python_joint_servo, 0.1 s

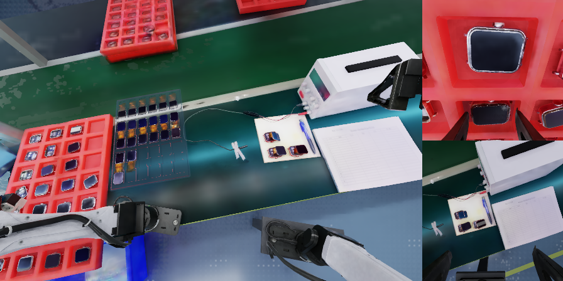R joints -13 77 100 -85 -5 -11, 272 -277 297, 47 -1 -89, -1 -100 1, 92. L joints 107 112 79 -58 1 89, -101 568 24, 1 -2 -100, 31 -95 2, 51. Camera 57 3 547, 37 12 -92, 15 -99 -7
right.servo_j([-0.228, 1.350, 1.741, -1.492, -0.090, -0.193])
right.gripper.move(0.092)
left.servo_j([1.867, 1.956, 1.374, -1.019, 0.012, 1.551])
left.gripper.move(0.051)

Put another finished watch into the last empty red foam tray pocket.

left.servo_j([1.869, 1.898, 1.466, -1.128, 0.010, 1.553])
